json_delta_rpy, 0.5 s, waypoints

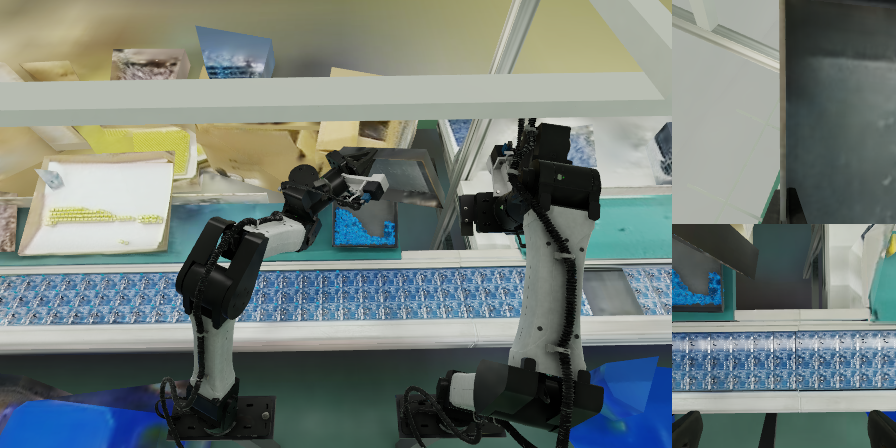R 273 -281 284, 44 -1 -90, -1 -100 1, 94. L 473 -85 255, 60 -77 20, -18 -38 -91, 2. Camera -134 -6 866, 57 0 -82, -1 -100 -1

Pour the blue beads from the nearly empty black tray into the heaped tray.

{"right": {"position": {"x": 0.0, "y": 0.0, "z": 0.1}}, "left": {"position": {"x": -54.0, "y": -17.4, "z": -6.9}, "rotation": {"roll": 6.4, "pitch": -24.7, "yaw": -5.1}, "grip": 0.00}}
